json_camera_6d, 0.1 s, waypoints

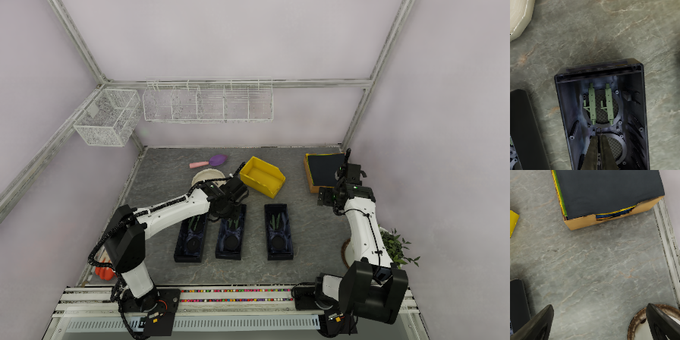R 303 116 821, 12 19 97, 98 15 -15, 91. L -99 174 857, 8 37 92, 98 15 -14, 3. Camera 877, -1 -63 -78
{"right": {"position": [0.303, 0.116, 0.821], "rotation": [0.174, -0.970, 0.168, 0.978, 0.150, -0.145], "gripper": 0.091}, "left": {"position": [-0.099, 0.174, 0.857], "rotation": [0.195, -0.914, 0.355, 0.978, 0.152, -0.145], "gripper": 0.003}}

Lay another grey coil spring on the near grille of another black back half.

{"right": {"position": [0.304, 0.116, 0.822], "rotation": [0.173, -0.971, 0.166, 0.978, 0.149, -0.145], "gripper": 0.091}, "left": {"position": [-0.096, 0.232, 0.831], "rotation": [0.135, -0.933, 0.334, 0.989, 0.109, -0.095], "gripper": 0.000}}
